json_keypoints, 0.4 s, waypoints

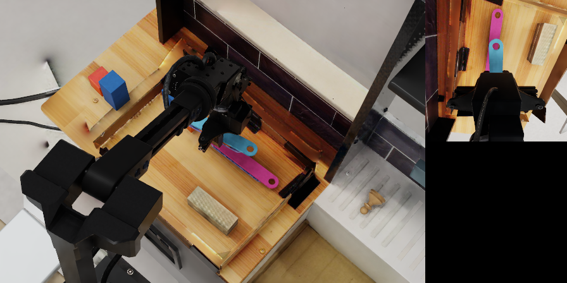R 301 62 80, -3 0 -100, -99 -15 3, 20. Camera 28 -152 857, 30 25 -92, 64 -77 0
{"arm": {"points": [304.2, 62.2, 200.0, 321.0, 65.1, 79.5, 281.1, 59.0, 80.5]}}

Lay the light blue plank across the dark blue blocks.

{"arm": {"points": [295.5, 162.5, 227.3, 307.8, 168.0, 107.2, 282.2, 155.7, 107.4]}}
